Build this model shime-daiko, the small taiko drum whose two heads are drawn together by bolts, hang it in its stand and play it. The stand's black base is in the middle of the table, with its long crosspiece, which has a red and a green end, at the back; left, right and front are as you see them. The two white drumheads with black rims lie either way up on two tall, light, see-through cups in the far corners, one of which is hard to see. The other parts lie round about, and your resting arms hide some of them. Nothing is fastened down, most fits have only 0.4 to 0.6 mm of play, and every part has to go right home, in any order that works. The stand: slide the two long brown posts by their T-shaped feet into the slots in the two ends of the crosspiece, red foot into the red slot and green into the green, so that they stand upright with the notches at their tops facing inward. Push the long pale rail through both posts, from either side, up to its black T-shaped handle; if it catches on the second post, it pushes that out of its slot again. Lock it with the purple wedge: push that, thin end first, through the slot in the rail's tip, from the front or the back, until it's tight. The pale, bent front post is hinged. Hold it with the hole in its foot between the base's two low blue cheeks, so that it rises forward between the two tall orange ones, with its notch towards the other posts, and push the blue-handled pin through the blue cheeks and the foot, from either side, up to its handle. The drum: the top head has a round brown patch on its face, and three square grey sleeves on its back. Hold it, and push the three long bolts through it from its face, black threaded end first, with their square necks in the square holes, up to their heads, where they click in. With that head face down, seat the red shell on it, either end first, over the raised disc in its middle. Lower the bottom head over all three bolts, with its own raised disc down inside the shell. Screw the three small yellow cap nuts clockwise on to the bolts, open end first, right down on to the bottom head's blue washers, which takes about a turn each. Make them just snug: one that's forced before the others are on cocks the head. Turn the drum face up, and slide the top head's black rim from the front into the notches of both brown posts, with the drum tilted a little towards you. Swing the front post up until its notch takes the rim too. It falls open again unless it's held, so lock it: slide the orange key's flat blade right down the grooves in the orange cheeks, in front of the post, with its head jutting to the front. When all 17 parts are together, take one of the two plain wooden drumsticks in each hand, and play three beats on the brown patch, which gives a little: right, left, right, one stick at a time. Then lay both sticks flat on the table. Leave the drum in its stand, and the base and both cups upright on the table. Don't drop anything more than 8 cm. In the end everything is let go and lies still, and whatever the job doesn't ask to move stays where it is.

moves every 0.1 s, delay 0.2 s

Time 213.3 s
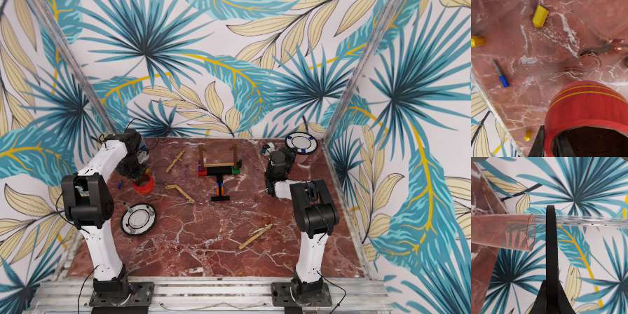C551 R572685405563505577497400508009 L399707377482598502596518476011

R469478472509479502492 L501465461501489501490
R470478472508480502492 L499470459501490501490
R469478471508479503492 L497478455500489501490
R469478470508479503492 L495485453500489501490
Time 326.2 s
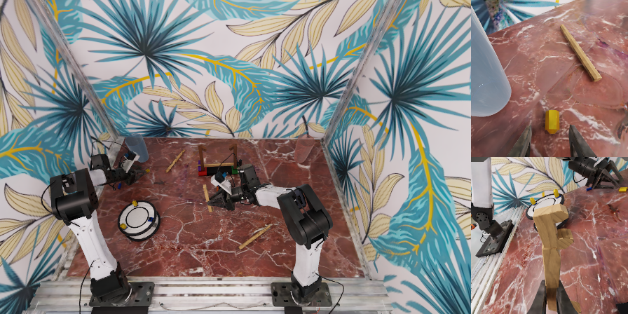C551 R480704350406530485497536593011 L396727404557554562574499433037

L507509506
L507510506
L506508506
L505506505
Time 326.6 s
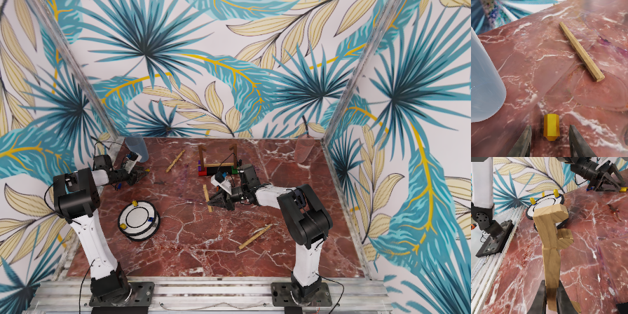C551 R480704350406530485497536593011 L397729405558554561573499432037

L504503504
L503502503
L503503503
L503503502
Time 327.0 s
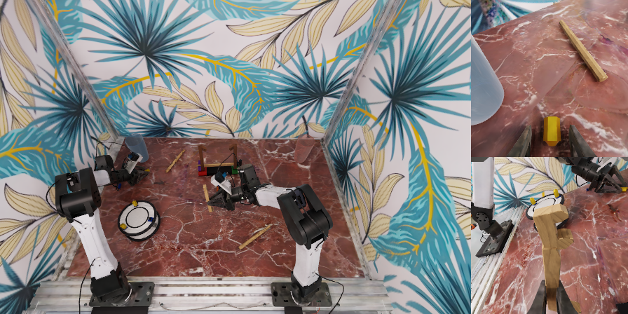C551 R480704350406530485497536593011 L398731406558554561573499432037

L502502501
hold
hold
hold
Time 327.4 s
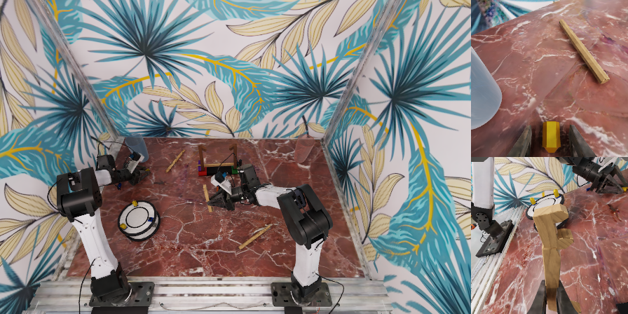C551 R480704350406530485497536593011 L399731407557555561573500432037

L500500499500500500462
L500500499500500500462
L500501499500500500484
L500500499500500500484
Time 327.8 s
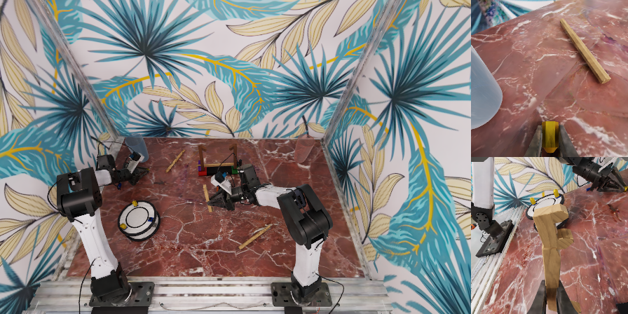C551 R480704350406530485497536593011 L398731407557555561573500432016

L500501499500500500484
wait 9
L500483494
L498465489
L503458479497503506490
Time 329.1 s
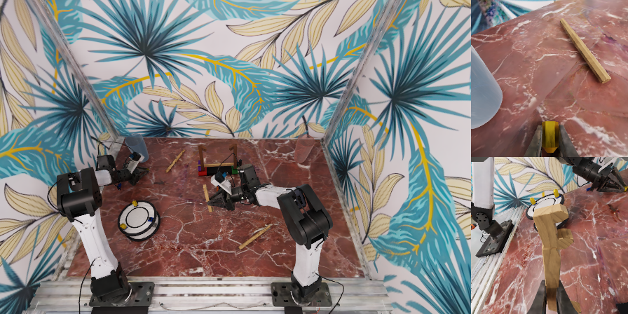C551 R480704350406530485497536593011 L398731407557555562573500432016

L507451473496506513490
L508453468495509519490
L509463462491510522490
L512472458488511523490
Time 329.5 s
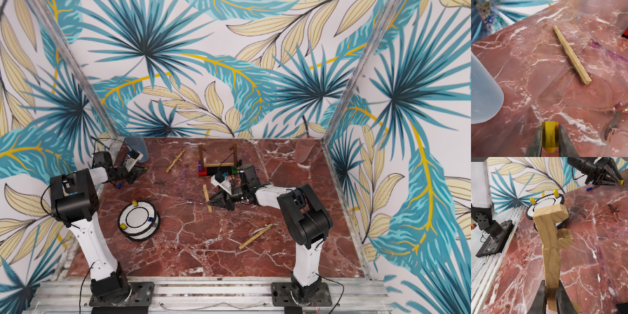C551 R480704350406530485497536593011 L399722402555559559572503430016

L512474456487512524490
L509470457488512524490
L506465459490512525490
L505462461491511525490
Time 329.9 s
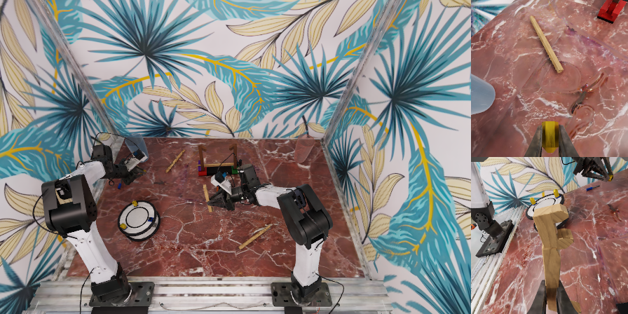C551 R480704350406530485497536593011 L403714391546575547563510423016

L505462460491511525490
L505463459490511525490
L504464457490511525490
L503464456489511525490
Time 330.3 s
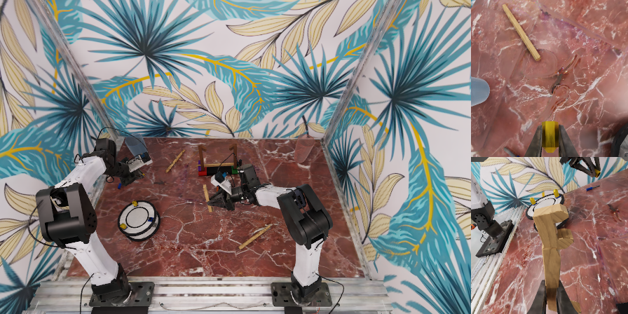C551 R480704350406530485497536593011 L406706382532588536550516415016

L502464455489510525490
L502465455489510525490
L502466453489510526490
L503469451489510526490
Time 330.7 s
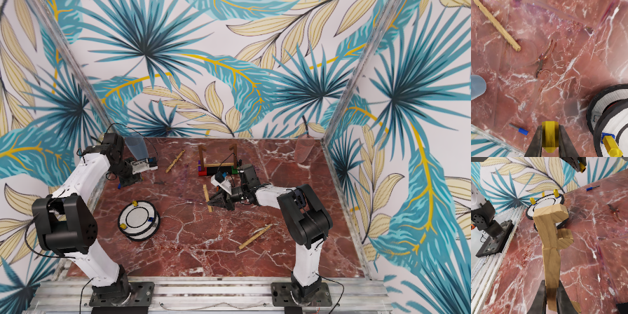C551 R480704350406530485497536593011 L410698372515596525536518408016

L503471450490509526490
L504479449490509526490
L504486449490508526490
L504499450489507526490
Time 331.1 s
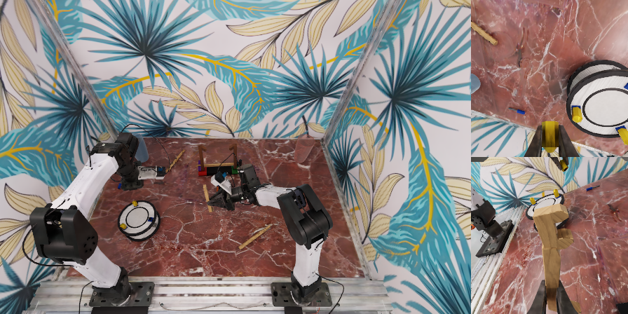C551 R480704350406530485497536593011 L414691360495599516519517403016

L504508451488506527490
L503513455489506528490
L502512460491505527490
L495506470494502521490
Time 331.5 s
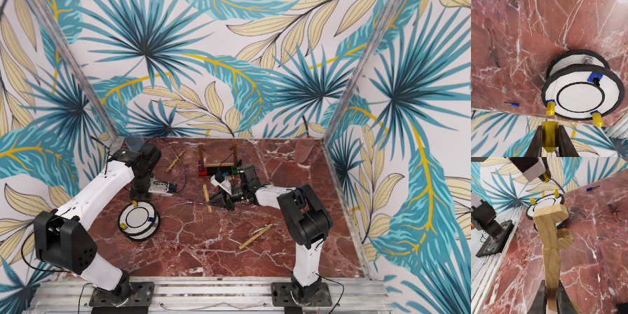C551 R480704350406530485497536593011 L422693349475596509503511401016

L493505475494501520490
L493505477494501519490
L495507476493503520490
L494505477493503517490
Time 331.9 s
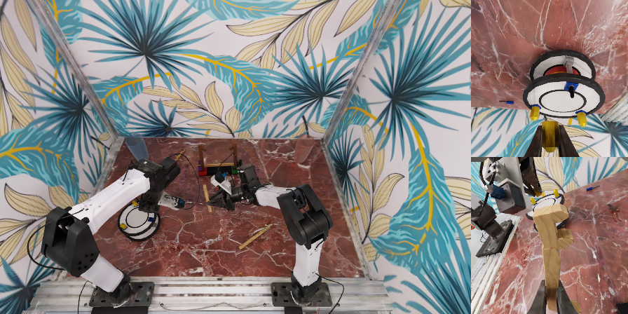C551 R480704350406530485497536593011 L426697341460592508496506400016

L489503483495501514490
L486502487496499511490
L486502490496499509490
L488503492497500508490
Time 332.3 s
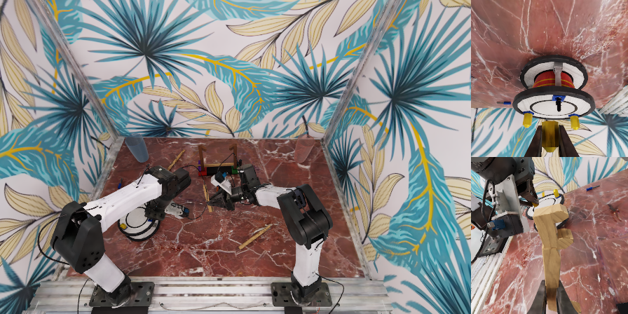C551 R480704350406530485497536593011 L428701338452588506492502400016

L489504493497500507490
L489504494498500507490
L490503495498500507490
L490500495498500507490
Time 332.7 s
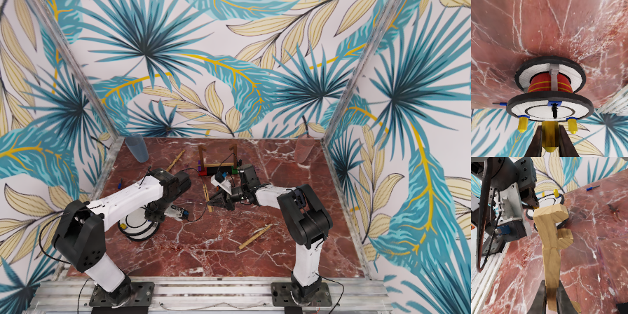C551 R480704350406530485497536593011 L427704337451587504493501400016

L490498495498501506490
L490496494498501506490
L490495493497501507490
L490494494497501507490
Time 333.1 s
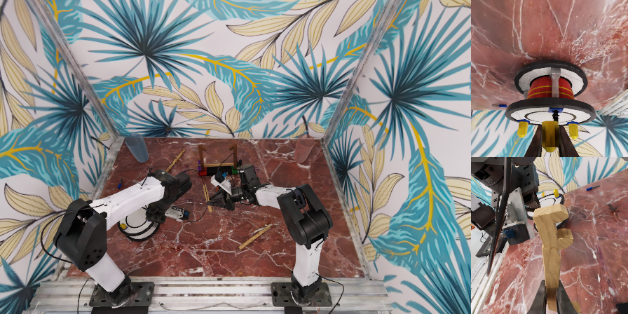C551 R480704350406530485497536593011 L427706337451587505493502400016

L490494493497501507490
L490494493497501506490
L492495493497500505490
L494497494497500503490
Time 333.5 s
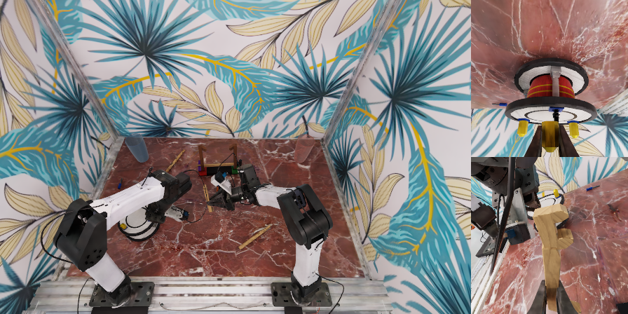C551 R480704350406530485497536593011 L426706337449586505493502400016

L496498495498500502490
L498499497
hold
hold
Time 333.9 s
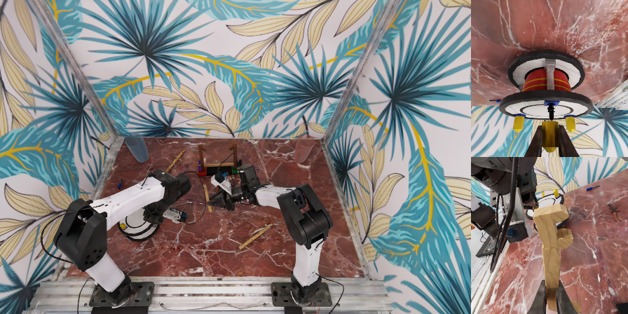C551 R480704350406530485497536593011 L425704335446584503493499400016

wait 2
L501502500
L501502500
L501503500
L502503501
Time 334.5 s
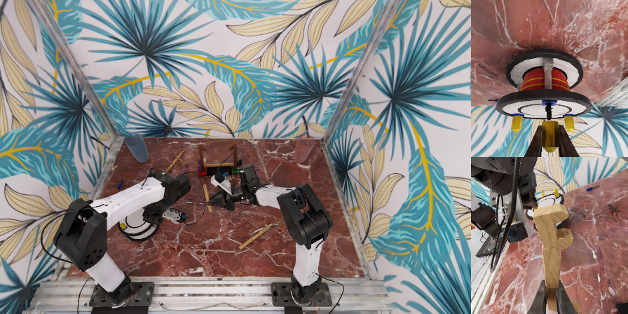C551 R480704350406530485497536593011 L424705335445583502493498400016

L502504501
L502504502501500499490
L502504502
L502502501
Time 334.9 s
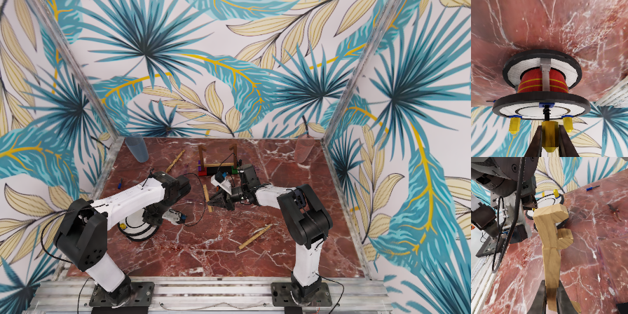C551 R480704350406530485497536593011 L424705334444583502492497400016

L502502501
L502502501
L502502501
L502502501
L502502501
L502502501
L502502501
L502502500
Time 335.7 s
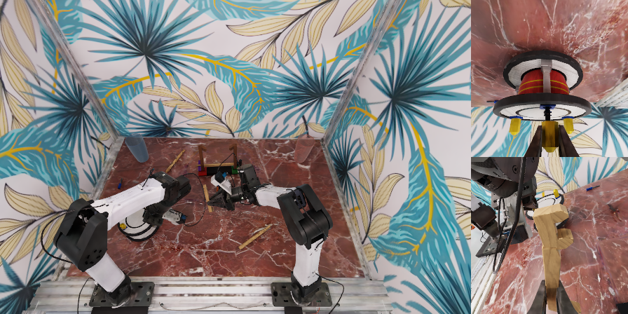C551 R480704350406530485497536593011 L424706334445583503492498400016

L501501500
hold
hold
hold
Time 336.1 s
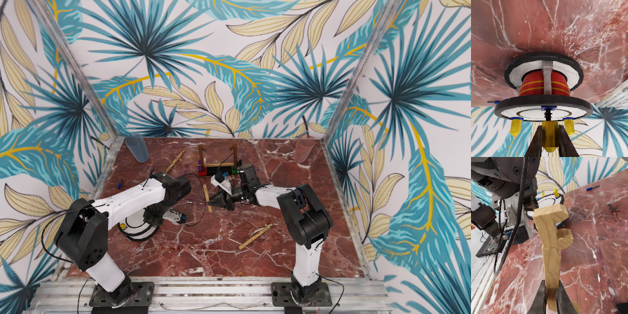C551 R480704350406530485497536593011 L424706335445583503492498400016

L500501500
L500502501501500499490
L500503501
L500504502
L500502502
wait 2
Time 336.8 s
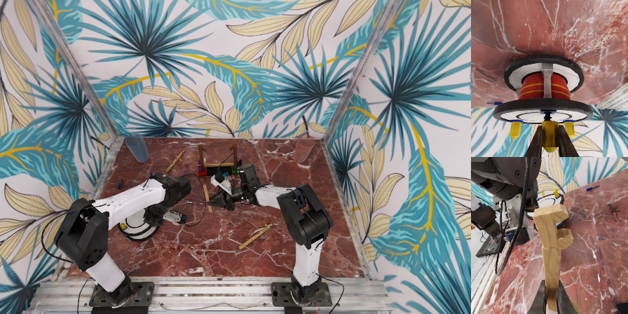C551 R480704350406530485497536593011 L424707335445584503492499400016

hold
L500501501501499499519
L500501501501500499519
L501501501501500499517
L500498500
L500497500
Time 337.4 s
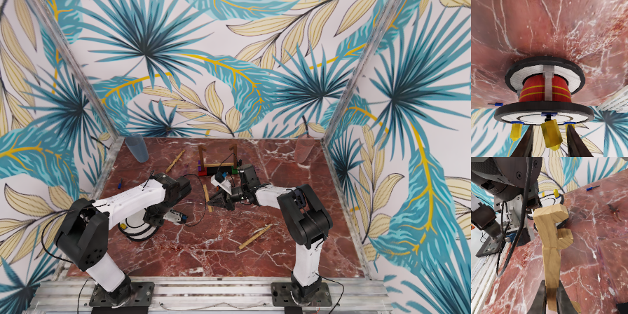C551 R480704350406530485497536593011 L425708335446584504492499400033

L499497499
L499497499501495495500
L499496499502490489500
L499495499503486485500
L501495500505484482500
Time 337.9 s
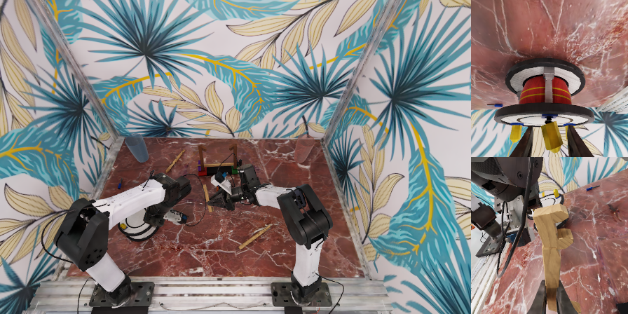C551 R480704350406530485497536593011 L424708335447585503494499400034

L504496501505484481500
L505497501505483480500
L505498500504483480500
L505498500505483480500
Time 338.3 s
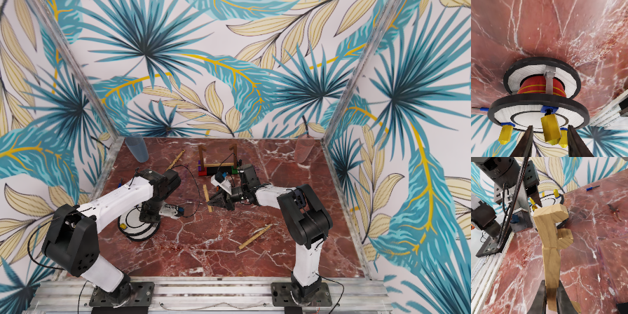C551 R480704350406530485497536593011 L423707335462592498510502401034

L506499501505483480500
L507498502505483480500
L507498503505483479500
L508497503506483479500
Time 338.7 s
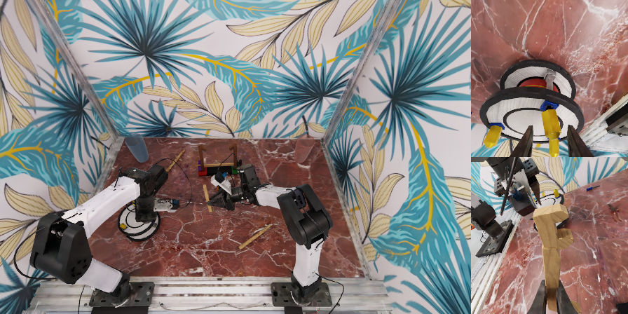C551 R480704350406530485497536593011 L422706334479598496527502404034

L508498503506468485500
L509497504506453490500
L508498505504441494500
L505499505504433496500
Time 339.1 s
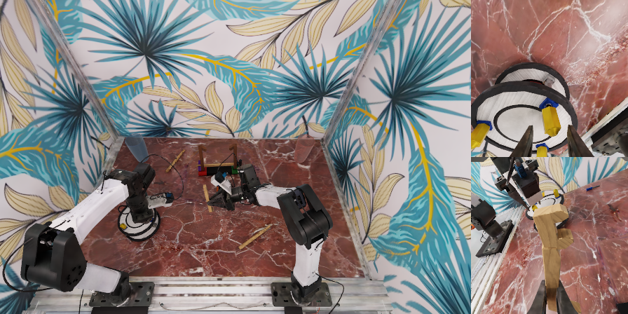C551 R480704350406530485497536593011 L423706334495600497549500413034

L503499505503429498500
L503499505503427499500
L502499504503426499500
L502499504503425499500
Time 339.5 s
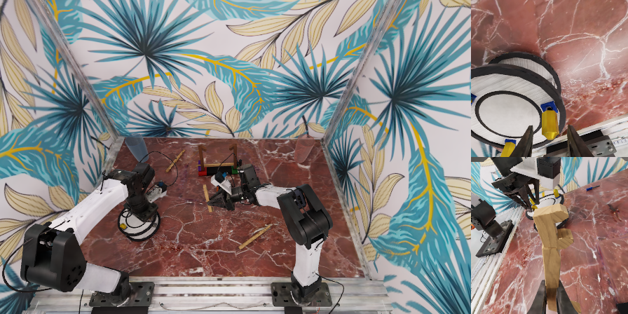C551 R480704350406530485497536593011 L424706334498600497589500455034

L502499504503425499500
L502499504503425499500
L501499504502425499500
L501499504502425500500
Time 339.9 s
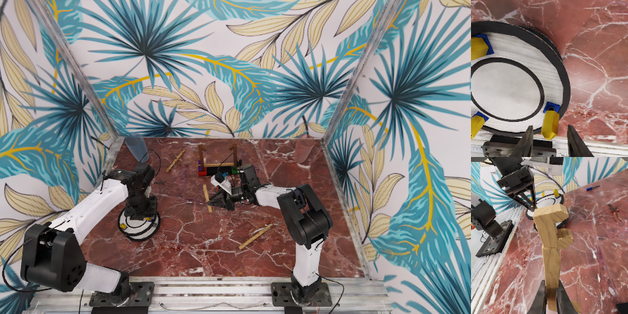C551 R480704350406530485497536593011 L424706334499600497597501523034

L500501504502445500495
L499504504502465500495
L499505503502482499500
L499505503502490499500
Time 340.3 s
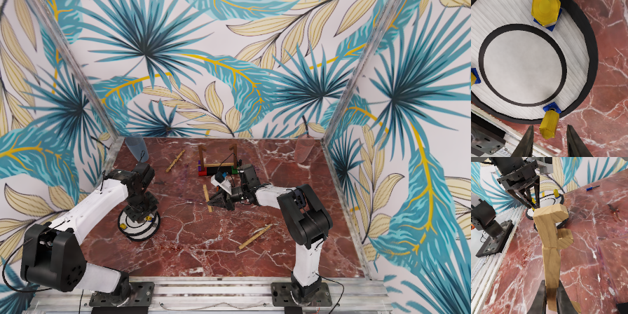C551 R480704350406530485497536593011 L425706334500600498566502575031

L500502503502494499500
L500500504502496499500
L500500503502497499500
L500500503
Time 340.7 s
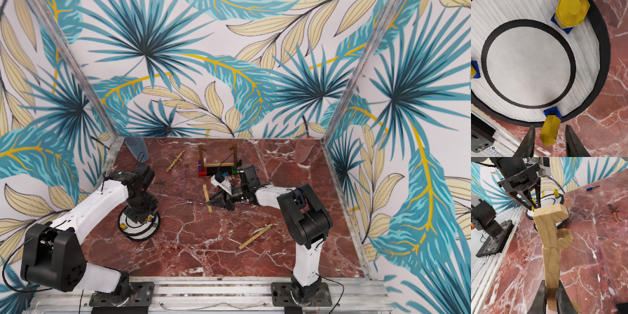C551 R480704350406530485497536593011 L425707334500600498558501581030

L500500503
hold
hold
hold
